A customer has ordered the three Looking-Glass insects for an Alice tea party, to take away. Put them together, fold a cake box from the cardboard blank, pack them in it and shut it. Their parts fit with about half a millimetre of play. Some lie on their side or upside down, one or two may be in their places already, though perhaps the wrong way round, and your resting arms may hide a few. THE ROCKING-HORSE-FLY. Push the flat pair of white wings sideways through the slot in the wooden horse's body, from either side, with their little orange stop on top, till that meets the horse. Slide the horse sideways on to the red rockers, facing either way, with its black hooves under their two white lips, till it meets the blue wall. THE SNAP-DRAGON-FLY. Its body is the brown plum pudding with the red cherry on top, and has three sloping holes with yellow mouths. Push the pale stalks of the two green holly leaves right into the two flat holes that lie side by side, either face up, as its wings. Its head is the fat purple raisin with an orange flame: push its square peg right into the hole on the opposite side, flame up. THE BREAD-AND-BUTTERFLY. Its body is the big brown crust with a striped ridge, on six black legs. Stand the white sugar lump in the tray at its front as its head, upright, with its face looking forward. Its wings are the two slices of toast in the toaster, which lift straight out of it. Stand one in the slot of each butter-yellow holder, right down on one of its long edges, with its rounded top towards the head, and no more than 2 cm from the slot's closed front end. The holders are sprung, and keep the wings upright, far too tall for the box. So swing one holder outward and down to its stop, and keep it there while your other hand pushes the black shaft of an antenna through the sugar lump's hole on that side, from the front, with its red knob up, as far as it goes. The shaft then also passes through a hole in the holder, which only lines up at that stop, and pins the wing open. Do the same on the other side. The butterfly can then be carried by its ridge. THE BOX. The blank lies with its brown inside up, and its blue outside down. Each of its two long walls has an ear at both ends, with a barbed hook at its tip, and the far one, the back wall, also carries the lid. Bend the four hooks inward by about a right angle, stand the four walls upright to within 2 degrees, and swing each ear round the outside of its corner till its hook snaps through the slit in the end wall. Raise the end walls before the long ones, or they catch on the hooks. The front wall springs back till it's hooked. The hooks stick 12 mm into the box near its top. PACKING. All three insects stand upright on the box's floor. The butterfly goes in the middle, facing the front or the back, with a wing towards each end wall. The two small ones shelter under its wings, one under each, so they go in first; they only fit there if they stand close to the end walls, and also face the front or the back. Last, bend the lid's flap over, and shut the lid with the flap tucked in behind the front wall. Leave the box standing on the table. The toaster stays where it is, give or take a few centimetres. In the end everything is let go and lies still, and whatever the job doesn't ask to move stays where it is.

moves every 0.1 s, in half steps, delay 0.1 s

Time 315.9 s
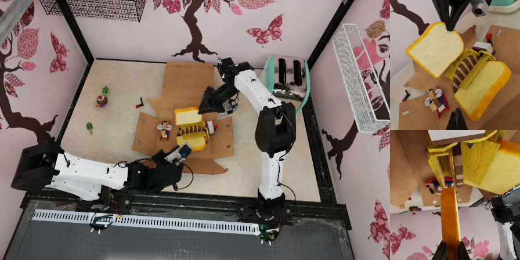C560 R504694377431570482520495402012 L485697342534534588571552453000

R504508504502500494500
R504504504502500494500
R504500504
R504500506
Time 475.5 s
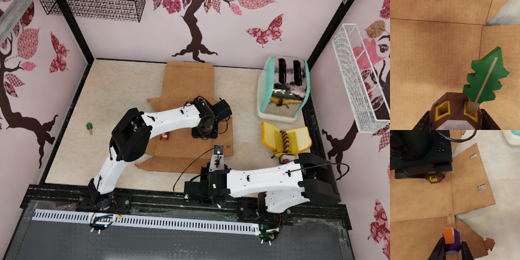C560 R519704328505560580600499494017 L512721367506597525600495496048

L481530493499498512500
L483520493499500510500
L490508495
L494500496
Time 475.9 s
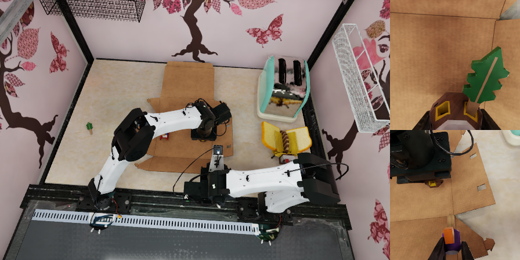C560 R519704328505559580600499494017 L510725366502597524600499496048

L494500496
L498510494
L500518494
L502524494
L502528496500500500500
L502524498
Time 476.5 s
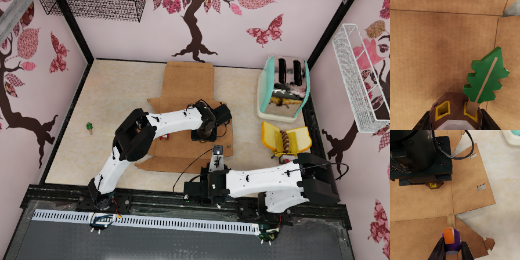C560 R519704328505559580600499494017 L510727366501597524600500496048

L504520500
L506516502
L504520500
L502518498
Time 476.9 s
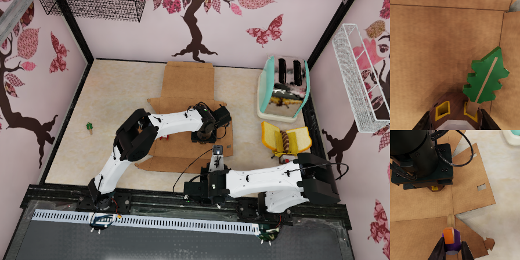C560 R519704328505559580600499494017 L511730366502597524600500496048

L502512498
L502506500
L502506500
L502506498
L502506498
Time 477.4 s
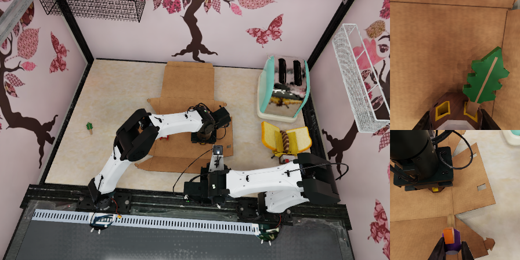C560 R519704328505559580600499494017 L511731366502597524600499496048

L500506498
L500506498
L500506498
L500506498
L500506498
L500506498
L500506498
L500506498
L500506498500500500519
L500506498500500500519
L500504498498500500512
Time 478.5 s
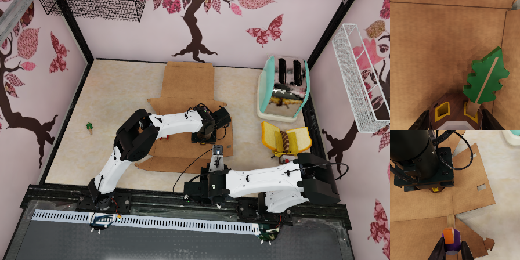C560 R519704328505559580600499494017 L511731366502597525600499496059

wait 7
L499478492
L499454486
L497430482500502498500
L496410480504504494500
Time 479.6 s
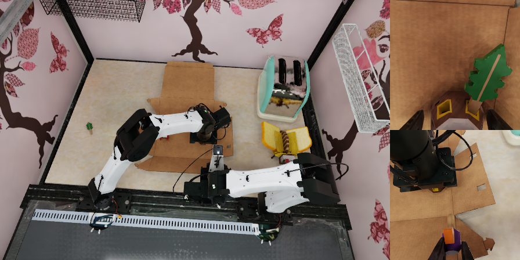C560 R519704328505559580600499494017 L510731365501597524600501496066

L481398483509514481500
L467386490516524467500
L456392497519534458500
L465406511524538452500
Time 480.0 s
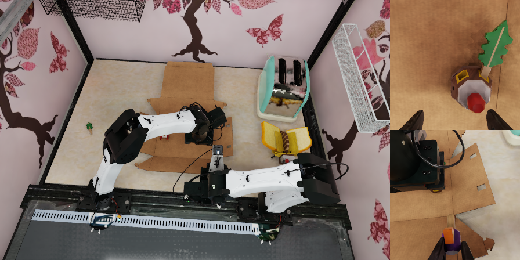C560 R519704328505559580600499494018 L504722360505597524599497490066

L474424522526540450500
L479434520526542450500
L483434517528544450500
L485428519530546446500
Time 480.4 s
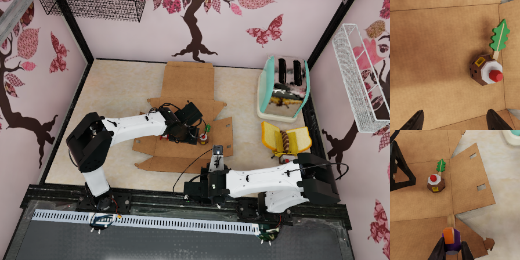C560 R519704328505559580600499494018 L494717360526593527595481475066

R481516517500500502500 L485426517532546445500
R463532535502500504500 L485428515532546447500
R463532535 L501434512529540458500
R455538544503498508500 L501436510529540458500
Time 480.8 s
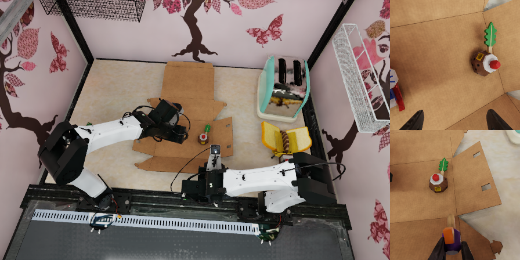C560 R517707330506559580600499494018 L485713361547584528585466459066

R445538546505496510500 L496438506531540458500
R449534544505496510500 L490444505527534462500
R451538548505496508500 L486438503531538460500
R456536551503496510500 L482434503533542453500
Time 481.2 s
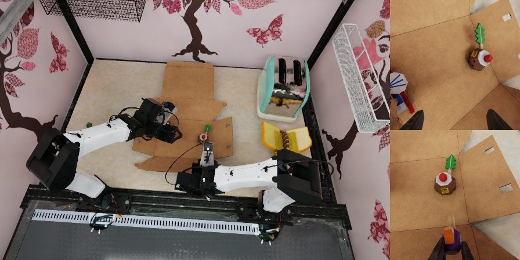C560 R511713336505559581600499494018 L481711362561575525574458447066

R470540556500498506500 L470438500534546451500
R482540554498498502500 L468438496536548449500
R487526535 L489438493535542459500
R485514519498494506500 L493442488535542461500
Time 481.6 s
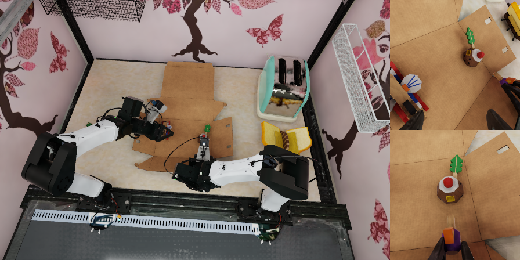C560 R509719344507558581600499493018 L473709364576562520558449437066

R486508507498494506500 L491446489535540463500
R488506503496496506500 L483456491531536464500
R490504503496498506500 L489466491526528472500
R492504503496498506500 L495470486524526474500
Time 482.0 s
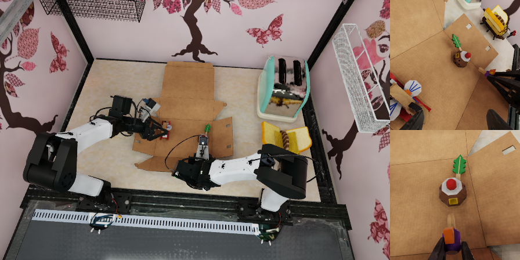C560 R509720345505557582600499494018 L470706364586550515543448426066

R492504503496498506500 L495472486524524476500
R492504503496498506500 L489476491522522478500
R492504503496498504500 L487478491520520478500
R492504503496498504500 L487478489518520479500
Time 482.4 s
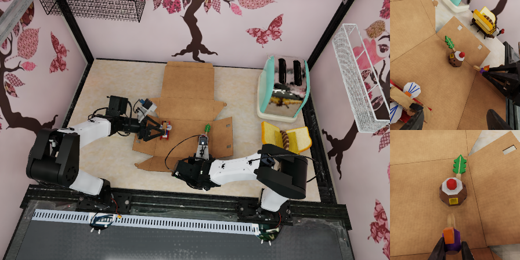C560 R508720345505558582600499494018 L468706363590543510533449421066

R494504502 L487474489520520478500
R496504502 L493472490519518483500
R496504504 L500466496519514485500
R498502502 L504464498517510487500
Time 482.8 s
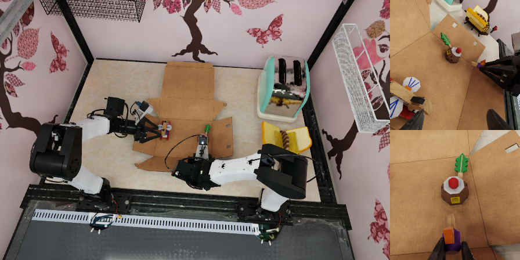C560 R508720345504558581600500495018 L465707362592538506526449418066

R498502502 L504466500515508487500
L502468502513506489500
L502468502513506489500
L502470502513504491500
